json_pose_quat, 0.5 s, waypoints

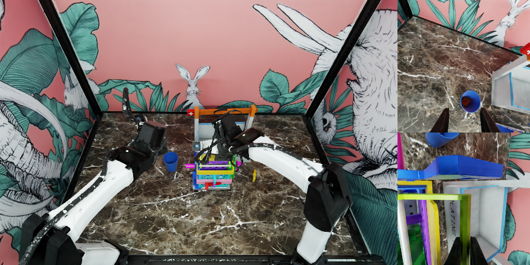R 381 -28 179, 51 26 -82, 84 1 54, 10. L 358 201 245, 78 8 -62, 26 -94 21, 35. Camera -136 48 887, 64 -1 -76, 0 -100 1
{"right": {"position": [0.381, -0.028, 0.179], "rotation": [0.107, 0.643, 0.704, 0.283], "gripper": 0.010}, "left": {"position": [0.358, 0.201, 0.245], "rotation": [0.037, 0.886, 0.164, 0.433], "gripper": 0.035}}

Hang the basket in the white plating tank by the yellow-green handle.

{"right": {"position": [0.375, -0.029, 0.186], "rotation": [0.149, 0.625, 0.695, 0.322], "gripper": 0.000}, "left": {"rotation": [0.036, 0.886, 0.164, 0.432], "gripper": 0.036}}
